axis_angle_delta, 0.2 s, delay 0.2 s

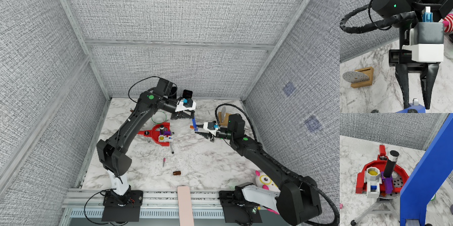R 285 -80 251, 30 93 -23, 92 -21 33, 30. L 302 -35 358, -9 -91 -41, -92 23 -32, 25. Camera -100 82 882, 62 -2 -79, 0 -100 2

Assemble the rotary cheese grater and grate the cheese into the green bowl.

right position: -0.5 -1.9 0.7; rotation: -0.36 0.67 -0.65 1.5; gripper: 3.0
left position: -0.1 0.0 -0.1; rotation: 0.44 0.90 -0.04 0.5; gripper: 0.0
